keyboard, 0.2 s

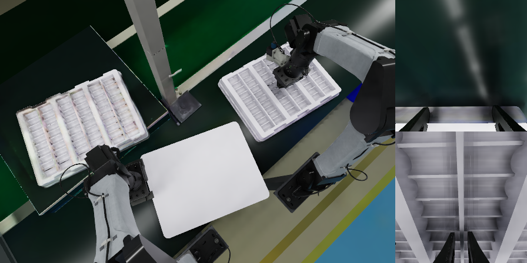R 298 681 361, 1 100 -2, 86 1 51, 17. L -171 710 25, 14 99 4, -36 1 93, 76. Camera 733, 0 96 26, 100 0 0

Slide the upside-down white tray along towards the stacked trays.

R> z20 L> a7 r17 s3 x1
